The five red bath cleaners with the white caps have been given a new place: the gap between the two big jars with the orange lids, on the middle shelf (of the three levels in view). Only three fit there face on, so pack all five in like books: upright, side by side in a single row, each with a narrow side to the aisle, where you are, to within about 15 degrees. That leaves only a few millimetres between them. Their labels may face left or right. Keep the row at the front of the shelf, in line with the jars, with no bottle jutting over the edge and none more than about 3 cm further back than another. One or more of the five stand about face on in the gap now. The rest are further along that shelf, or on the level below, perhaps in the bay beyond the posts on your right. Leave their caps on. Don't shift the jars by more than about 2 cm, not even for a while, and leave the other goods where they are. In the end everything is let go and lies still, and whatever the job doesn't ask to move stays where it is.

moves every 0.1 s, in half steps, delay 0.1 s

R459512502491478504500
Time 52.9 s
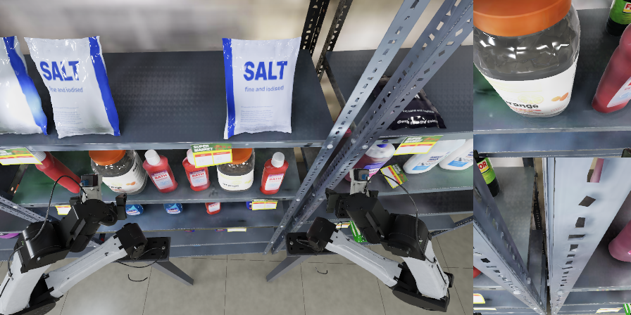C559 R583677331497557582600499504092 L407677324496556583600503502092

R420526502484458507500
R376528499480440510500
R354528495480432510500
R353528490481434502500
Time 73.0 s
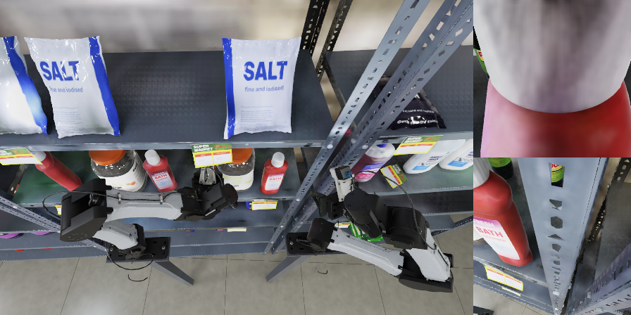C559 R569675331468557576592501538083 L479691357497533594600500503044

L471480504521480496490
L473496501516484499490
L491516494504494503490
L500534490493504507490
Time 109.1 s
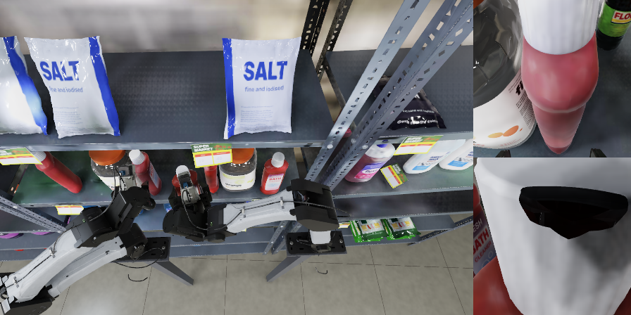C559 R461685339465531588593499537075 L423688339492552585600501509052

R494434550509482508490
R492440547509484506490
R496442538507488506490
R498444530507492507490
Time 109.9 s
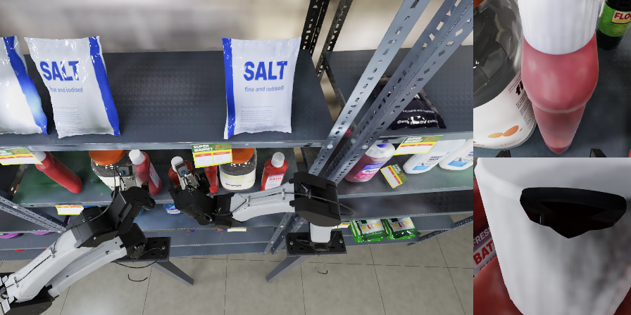C559 R457686347451532581585497553075 L423688339492552585600501509052

R501452527505504513490
R500452531505504515490
R499452533505506515490
R501456527505506513490
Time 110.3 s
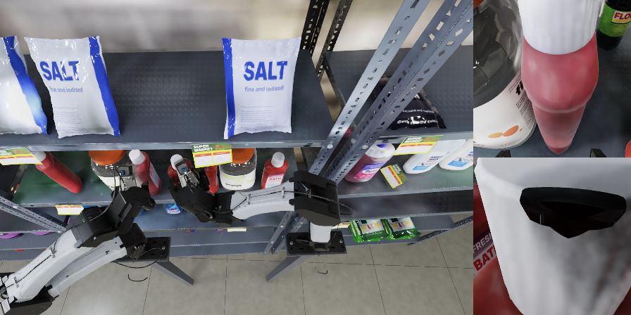C559 R456685349449531581584499553075 L423688339492552585600501509052

R502458521506506511490
R501458516504506511490
R501460516504506511490
R501460516504506511490
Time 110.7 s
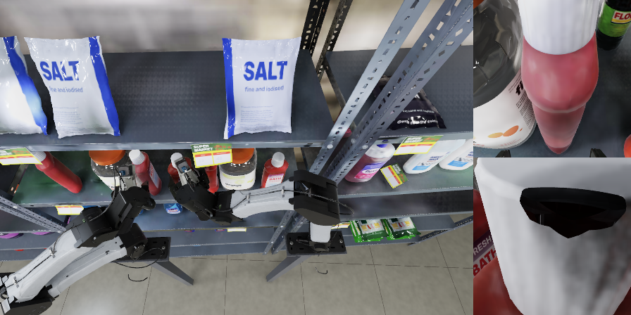C559 R456685350449530581584499554075 L423688339492552585600501509052

R501460516504506511490
R503458517503506513490
R503458517503506513490
R501464516504506511490
R501472516504506511490
R501478516502504511490
R501484516502504509490
R501490516503504507490
R499494516501504506490
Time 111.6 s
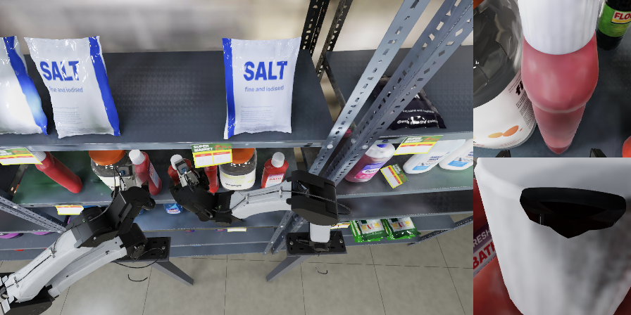C559 R456688349449531580584498554075 L423688339492552585600501509052

R500500510502504502490
R499502504500502500490
R501500504500502500514
R501500506500502500514
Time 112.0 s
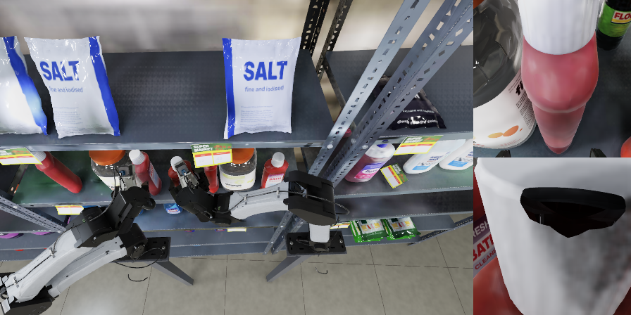C559 R456690349449532580584497555076 L423688339492552585600501509052

R500500508500502500511
R500500508
R500500508
R500500508
R516502499500504500500
R529504486500506498500
R543504468500506500500
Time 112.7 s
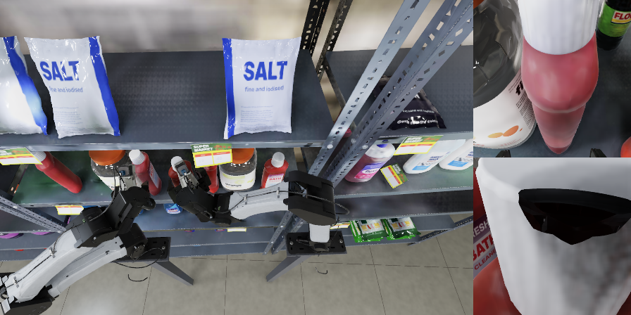C559 R456690349450532580584497554088 L423688339492552585600501509052

R551494449500506502500
R559486432501506504500 L511498486485512503500
R560482425500506508500 L522498474470526506500
R584482427494504507500 L532494462458538508505
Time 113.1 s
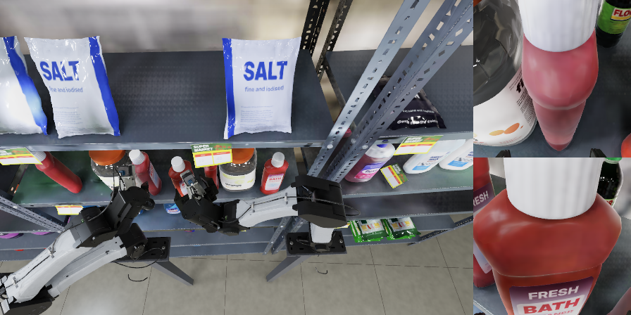C559 R464692339451533581584494554088 L423687337494556583600502505052

R603480433491504506500 L538496453451546512505
R619474447486502507500 L546496446449554512509
R622474453484502509500 L548494445449556510507
R624482462482500507500 L552494447451562508511
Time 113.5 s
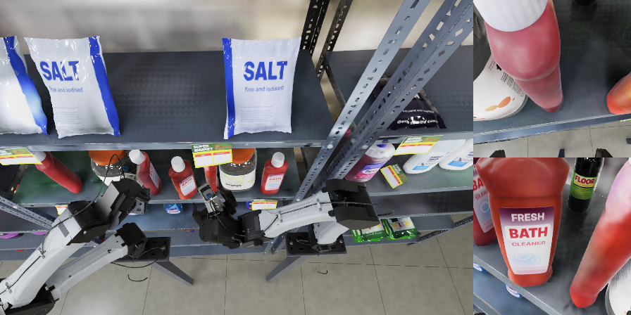C559 R481690329452539578583491555088 L426685331504573569599507487060

R621490466480498506500 L556494448454568507508
R624494474480496506500 L559504463467572499506
R623496476478496506500 L564512478479574492500
R624500483478496508500 L550518494495558487500
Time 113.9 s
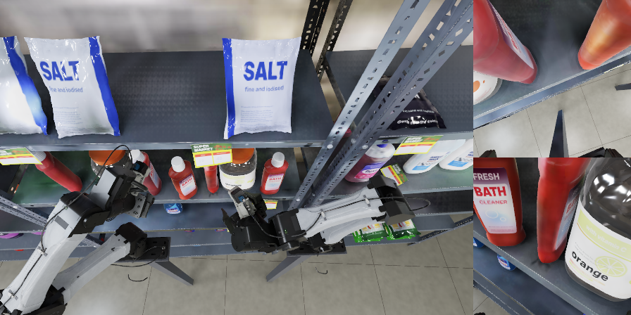C559 R503688324452547574581491558088 L430683326516585550593505463070

R621504486478496508500 L540524504505542487500
R620508494478498510500 L528520502504530491500
R618510500477500512500 L523508497499522496500
R605498513483510515500 L519506496496516497500
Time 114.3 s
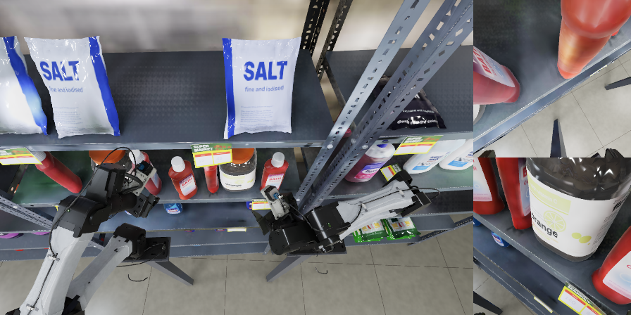C559 R526687323450553568578494562088 L434683328529582550586501449071

R589486524486520518500 L513506497496510499500
R546484526492530517500 L511506498496508499500
R506482520496538520500 L511506498496508499500
R492486511499526514500 L511506498496508499500
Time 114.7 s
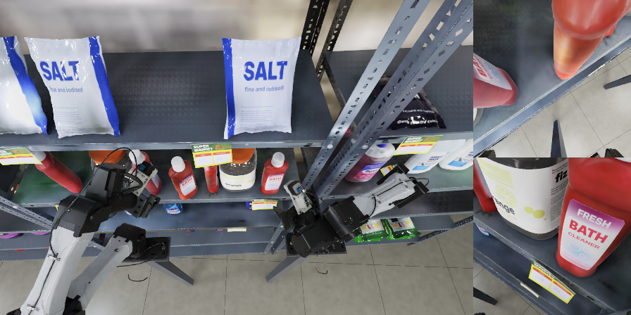C559 R541688327456556570583496555088 L435683328530582549585501447071

R491486504500514510500 L511506498496506499500
R493484503500506512500 L511506498496506499500
R495484503500504510500 L509506498496506499500
R495484503500504508500 L506508499496504499500
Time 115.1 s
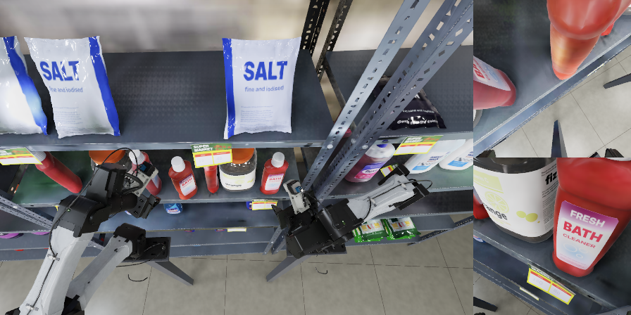C559 R540688327459556572586496551088 L435683327530582549584502446071

R495484503500504508500 L506506499496504499500
R495484503500504508500 L508506500496504499500
R495484503500504508500 L508506500496504499500
R497484504500504508500 L506506499496504499500
R497484504500504508500 L506508499496504499500
R497488504501502506500 L506508499496504499500
R497490504501502506500 L509508498496504499500
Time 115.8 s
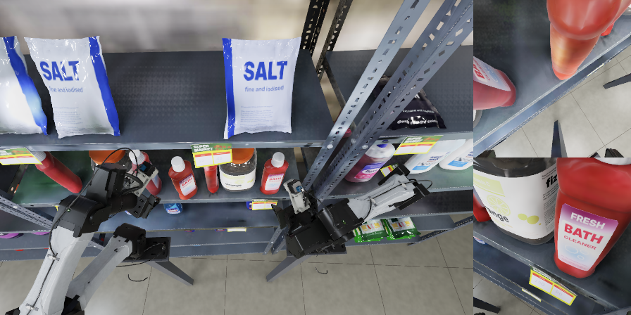C559 R540688327459556572586498551088 L435683327530582549584502446071

R499490504 L509508498496504499500
R499490504 L506508499496504499500
R499490504 L504508499
R499490504 L506508499
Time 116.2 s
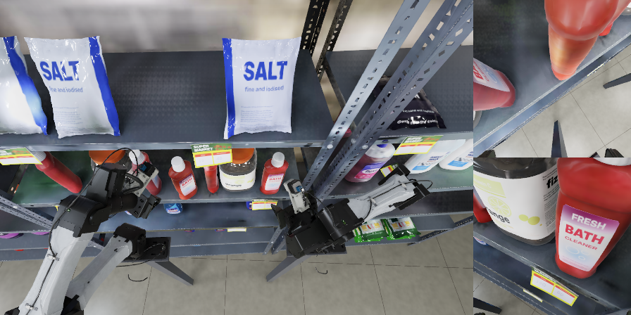C559 R539688327458556572586499551088 L435683327531581549583502445071

R499490504 L506508499494504499500
R500490502 L506508499494504499500
R502490502 L506508499496504499500
R500490502 L507508497496504499500
R501490504 L507508497
R501490504 L507506497
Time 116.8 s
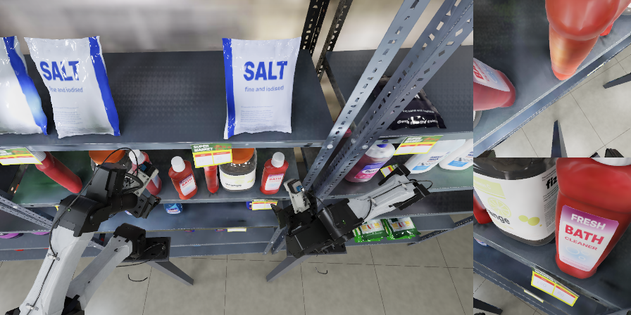C559 R539687327458555572586499550088 L435683328531582549584502445071

R500490502 L506508499
R500490502 L506508499
R500490502 L506506499
R502490502 L506508499
R502490502 L504508499
R500492502 L504508499
R500494502 L507508497
R502494502 L507508497496504499500
R502494502 L521518506506516489500
R502494502 L538528516517528479500
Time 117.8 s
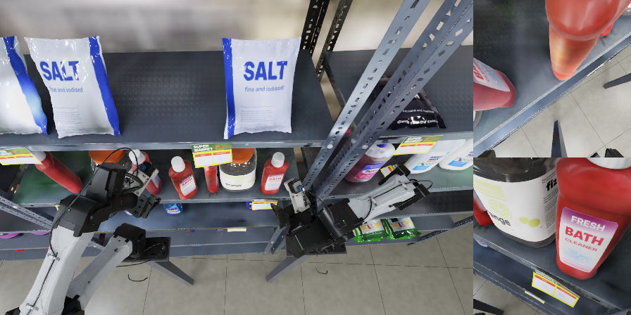C559 R539687327458555572587500550088 L436683328531581550584502445071

R502494502 L548542524522536472500
R502494502 L556546528523542466500
R502494502 L557540530522538464500
R502494502 L562538527518534463500
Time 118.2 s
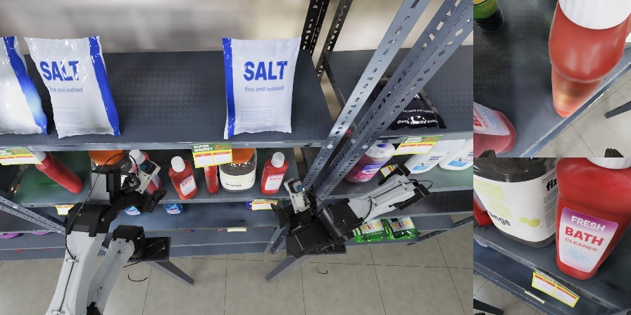C559 R539687327458555572587500550088 L439686337545566560579502439071

R502494502 L563534519513532468500
R502494502 L559538512504526470500
R502494502 L553542509497520477500
R502494502 L550546506492516480500
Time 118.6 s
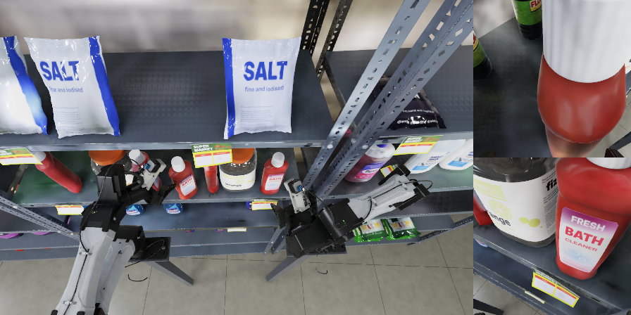C559 R539687327458555572587500550088 L447688345562547563570503429071

R500494502 L540546506489510485500
R500494502 L531546506488506489500
R502496502 L525542505487506493500
R502496502 L522542502487504495500
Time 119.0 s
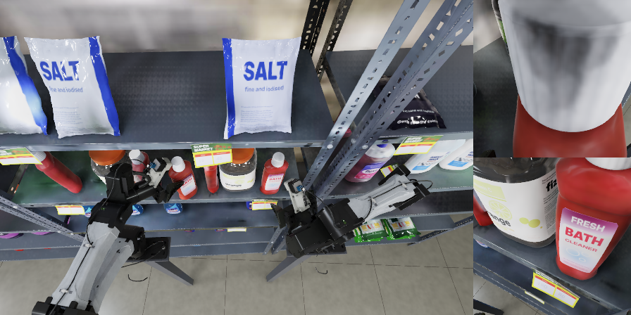C559 R539687327458555572587500550088 L452689348568541561566501425071

R502496502 L515522499493504496500
R502496502 L509502498498504498500
R502496502 L507504497498504500460
R502496502 L507504497498504500460
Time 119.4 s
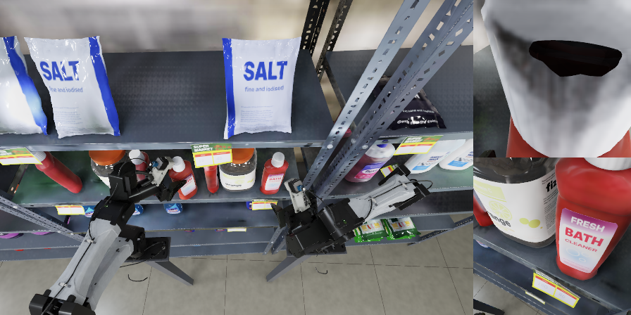C559 R539687327458555572587501550088 L454690349570539560565500424061

L505504497498502500460
L505506497498502500460
L504504499498502500460
L505506497498502500460
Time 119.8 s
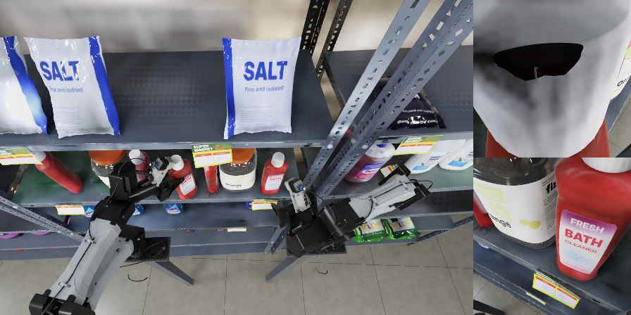C559 R539686328458554572587501550088 L454689348570539560565500424045

L504478503505492497490
L501450506512484492490
L494456507508474491490
L488462508506468491490
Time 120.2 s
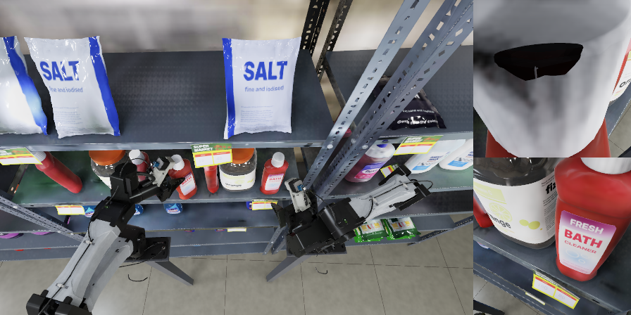C559 R539686328458554572587501550088 L454689349567540563568500427045

L478472506506462491490
L468484508504456493490
L459486510504454493490
L457490512504452493490
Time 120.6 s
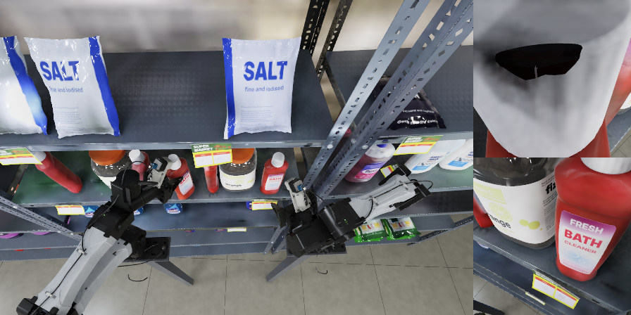C559 R539686328458554572587501550088 L451688348554540574580500441045

L457484512506454491490
L457474512508454489490
L454466513511454488490
L455458511511454486490
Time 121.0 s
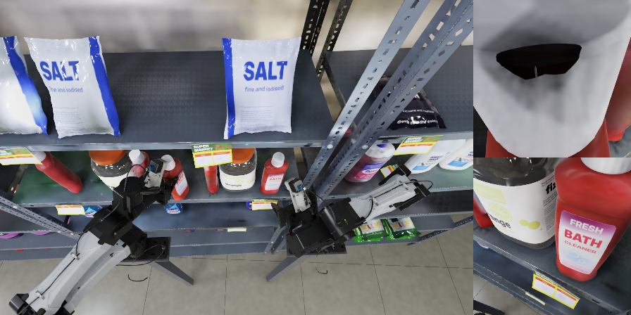C559 R539686328458554572587501550088 L447689347540540582590500456045

L455456511511452488490
L455456511511452488490
L453450511513450486490
L447448512513446486490
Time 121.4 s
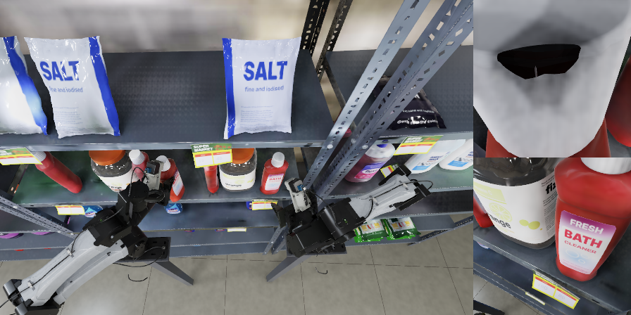C559 R539686328458554572587501550088 L444689347528540587595500469045

L450448514515446489490
L451450519515446489490
L457448530517448489490
L463446539517450489490
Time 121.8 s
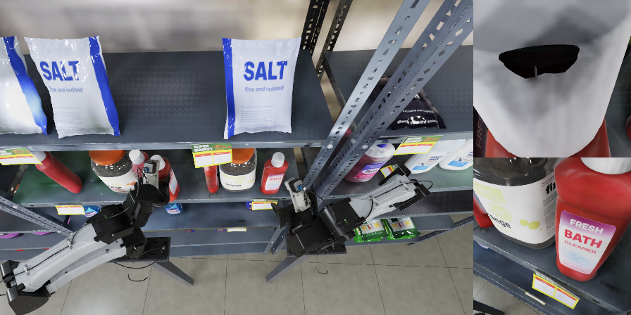C559 R539686328458554572587501550088 L440689348510541591599501488045

L477448540516464491490
L486452538512478490490
L483458531512484492490
L484466527511488494490
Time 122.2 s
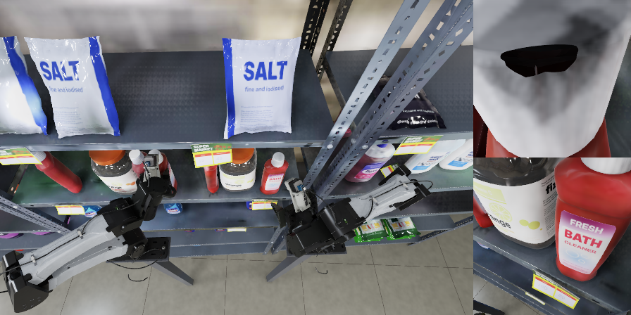C559 R539686328458554572587501550088 L438689353497541591600501502045

L492466519511492496490
L494468511509494498490
L494470507509496498490
L493468507511494498490
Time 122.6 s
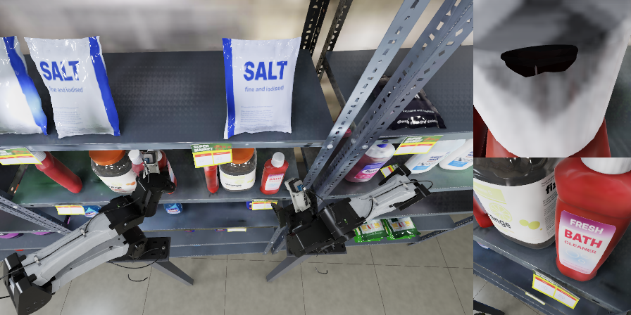C559 R539686328458554572587501550088 L437689355497541591600500504045

L493466507511494498490
L491466506511494496490
L491466506511494496490
L491466506511492496490
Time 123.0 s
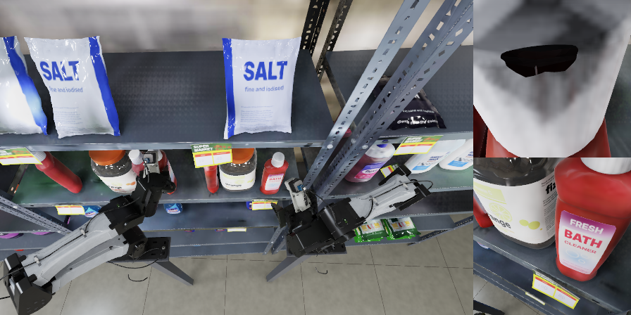C559 R539686328458554572587501550088 L437689355497541591600500503045

L493466507511492496490
L493466507511492496490
R491500513498512498500 L483476505512490500490
R483498525499522496500 L475486501512488502490
R475498544503538495500 L484496501508494502490
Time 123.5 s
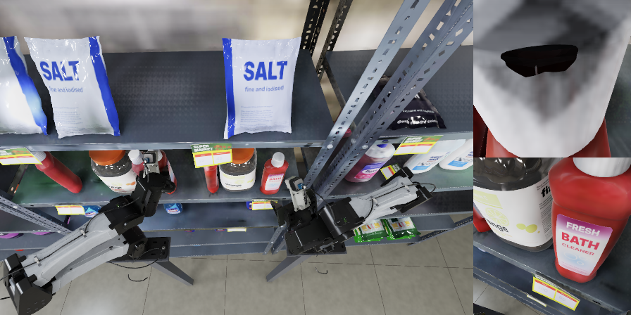C559 R539686329461554575589504545088 L437689355497541591600500503045

R470500555506546491500 L494504499502498502490
R476506558509550494500 L496504501500498502514
R480506557514548501500 L496502501502498502508
R489504553516544503500 L493498493502496500506
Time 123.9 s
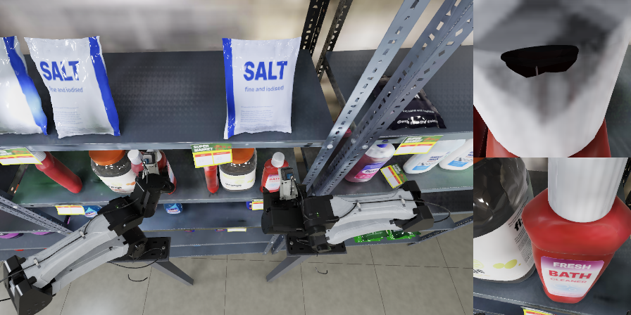C559 R534686340487551585599499515088 L437689355497540592600499503054

R494502550517542506500 L489496483502494498500
R499500547515536505500 L489498475502494498500
R503500546515532507500 L491496474505496497500
R506500542511524504500 L490494469505496497500
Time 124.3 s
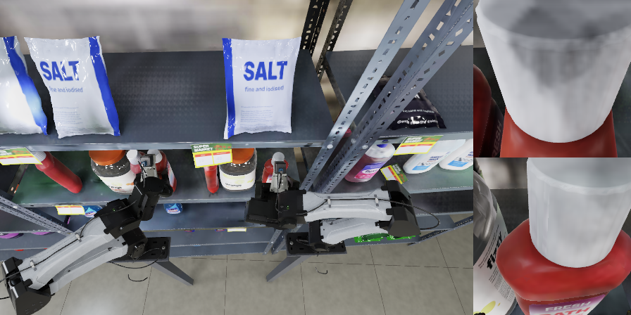C559 R534687347505545589600496496088 L436689352499540592600499502052

R506502538509518498500 L489494465505496497500
R508506530505512495500 L489492463505498495500
R507510526504510493500 L491486465508498491500
R501510515501504496500 L492482468508498489500
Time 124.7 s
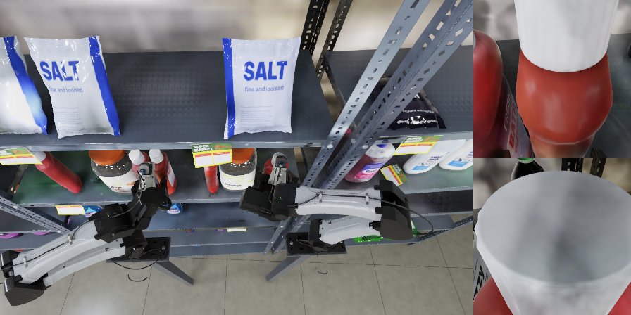C559 R536687354515541590599500483088 L436690344503541591600500497052

R497510504500500498500 L494482470508498489500
R496508499500498498460 L506484473506502489500
R498508498500498498460 L517488475504506489500
R502490500506490493460 L528490475504510491500
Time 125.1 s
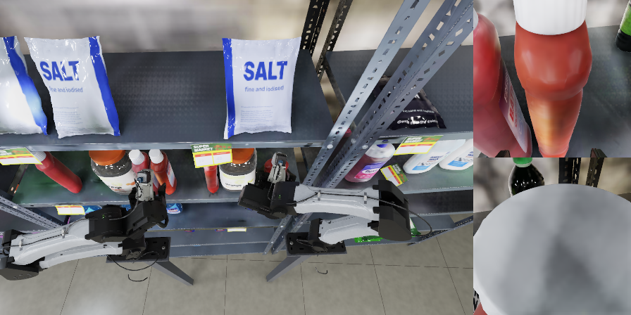C559 R536687355516541590598500483075 L438690338509542590599501489052

R505470503513482488460 L532492474504512493500
R502472500511468488460 L550490474502514492500
R502476498509460486490 L566488475502516490500
R497486495506450483490 L573492474499518494500
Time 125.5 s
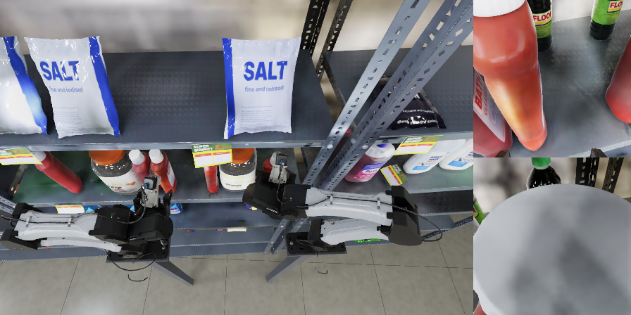C559 R533685354500540592600506497075 L446691333520544588597500478052

R487496493504442480490 L575496472500518498500
R476496489506434483490 L575496472501520504504
R467496483507428487490 L577498473502520509500
R467494481508428489490 L576498477502520509500
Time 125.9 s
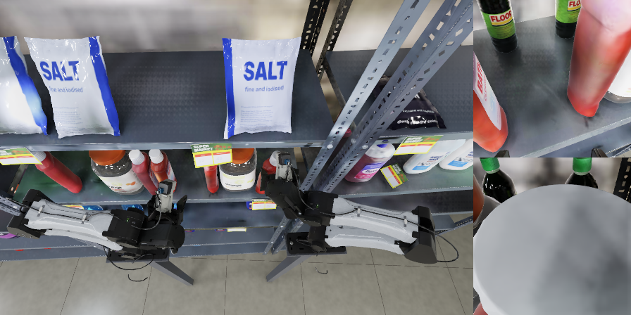C559 R532684354478539589597505522075 L457690330528544585595498469054

R463490480509430496490 L578500477502520511500
R463488480511434498490 L576502479502520511500
R462484478512436502490 L578502479503522513500
R467494481509448504490 L577504483503522513505
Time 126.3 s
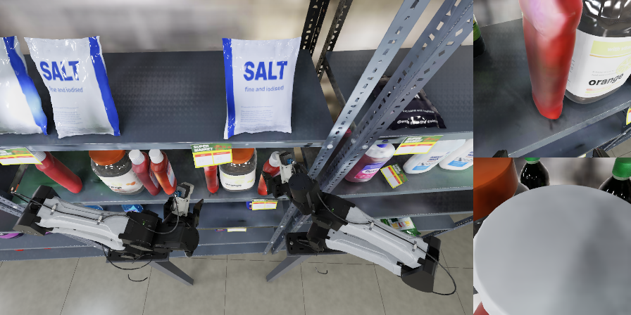C559 R532684353455539580587501549075 L472690327536544582592498461055

R471500484507458504490 L577504485503520513505
R473516484500470500490 L576504487505520513500
R477524485494480499490 L576506489505520513500
R478516487496486501514 L575506495505520513500
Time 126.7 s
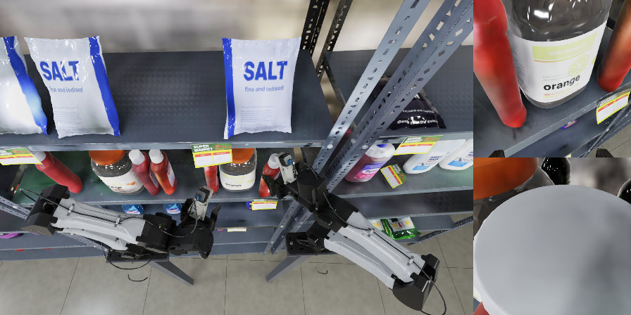C559 R531687353447540575582499558075 L486690324544543579588498452059

R482512488495488503514 L576508497506518511500
R498512481497496504512 L578510500506518511500
R514512472497504504500 L577510502506518511500
R526504464499514506500 L574510507506518511500
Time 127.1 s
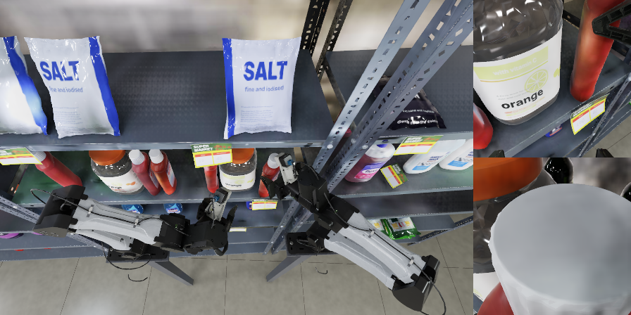C559 R532686352447539575582499558088 L498690325549542576584498446059

R530498463498520508500 L571510511504518509500
R533496470498526512500 L559510512504516509500
R535488477501532515500 L549512512504512509500
R529484477501532516500 L538508512503508507500
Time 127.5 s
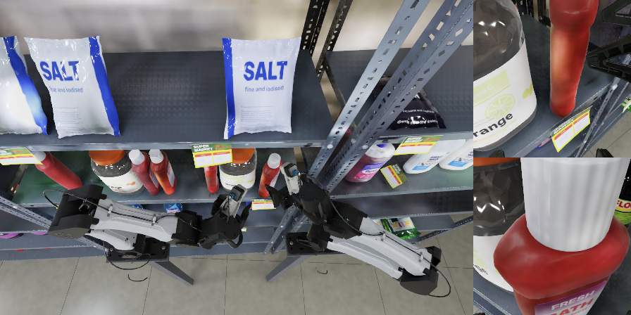C559 R536688344452541577584499554088 L508690327554540574581499441059

R527484477500534518500 L532502515503506505500
R526488475494530521500 L521502508
R520492471487524524500 L514504503
R532492464472512519500 L509508498
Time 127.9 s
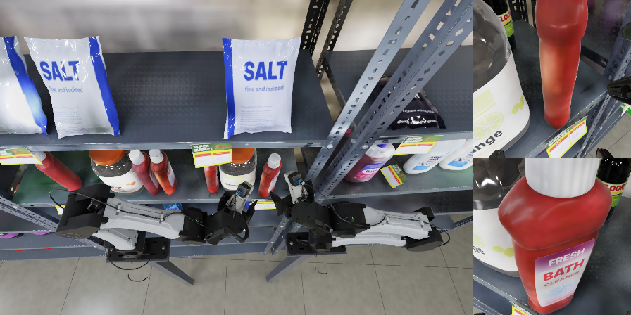C559 R541689338459545580588496548088 L512690329555540573580500440059

R542492454457500512500 L506508499
R563472460452488515495 L506506499
R577460463452478517495 L506506499
R579456473468488516494 L506506499
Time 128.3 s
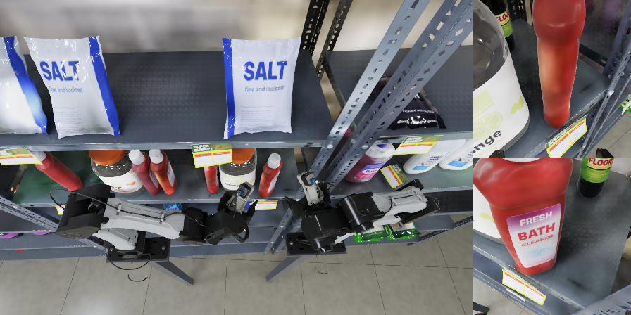C559 R552686333458557571586500551085 L512690329555540573580500439059

R581464476491490496500 L506506499
R548476473508490479500 L506506499
R528476475512496480500 L504506501
R514484482509500486500 L502502500
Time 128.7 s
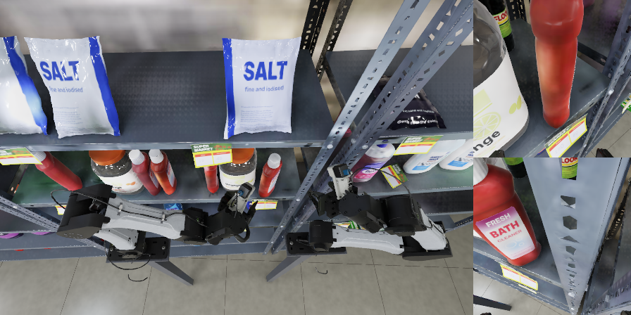C559 R567677332461557572590509542080 L513690329555540573579501439059

R505492487507498487500
R491498494502494490500
R486500499499494494500
R484502499496492497500
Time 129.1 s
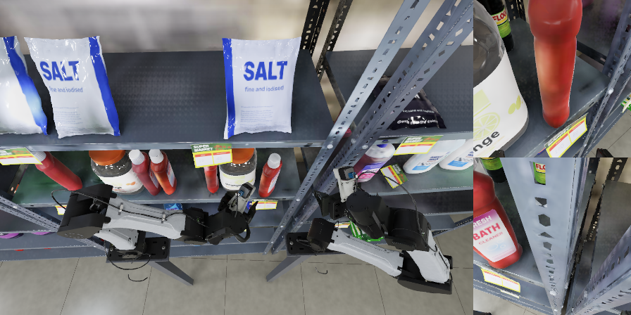C559 R571675331469556577593501536080 L513690329556540573579501439059

R484502499496494499500
R484502499496494499500
R484502499496494499500
R484502499496494499500
R484502499496494499500
R484502499496494499500
R484502499496494499500
R484502499496494499500
R486502499496494499500
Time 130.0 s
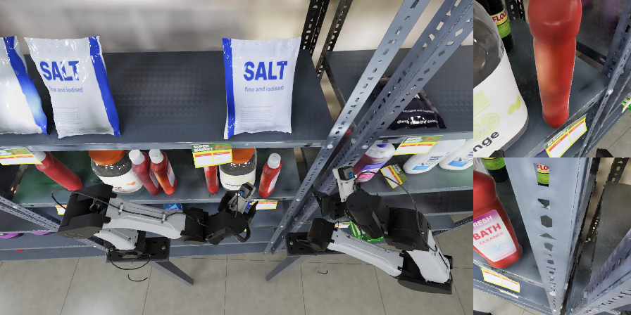C559 R570675331469556577593501537080 L513690329556540573579501439059

R488504498496494499500
R494502499
R494502499
R494502499
